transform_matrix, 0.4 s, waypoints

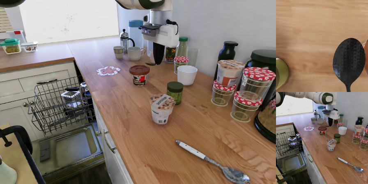R 691 -141 137, 0 1 -100, 27 96 1, 8. Camera 129 -542 384, 62 59 -51, 68 -73 -2
matrix: -0.964 0.265 0.000 0.691 0.265 0.964 0.005 -0.141 0.002 0.005 -1.000 0.137; gripper: 0.008

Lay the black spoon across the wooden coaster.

matrix: -0.965 0.263 0.001 0.673 0.263 0.965 -0.003 -0.040 -0.002 -0.003 -1.000 0.116; gripper: 0.004
